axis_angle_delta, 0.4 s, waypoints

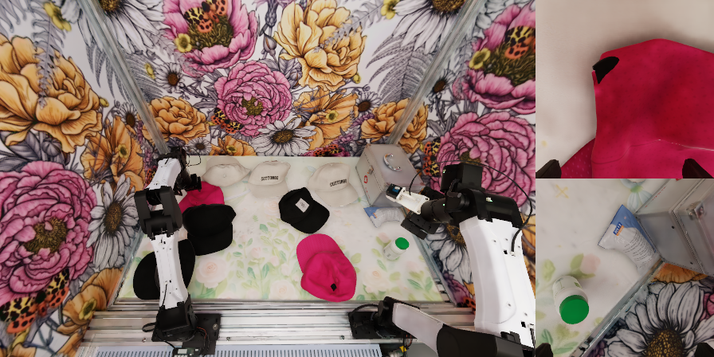R 255 -389 253, 46 -16 -87, 66 -59 46, 92. L 510 409 29, 15 5 -99, 27 -96 -1, 78. Camera -60 58 795, 64 -1 -76, -1 -100 0

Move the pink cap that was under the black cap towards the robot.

right position: 0.0 0.0 0.0; rotation: -0.77 -0.14 0.62 0.1; gripper: 9.3
left position: 0.2 -0.3 -0.2; rotation: -0.59 -0.74 -0.32 0.3; gripper: 7.6
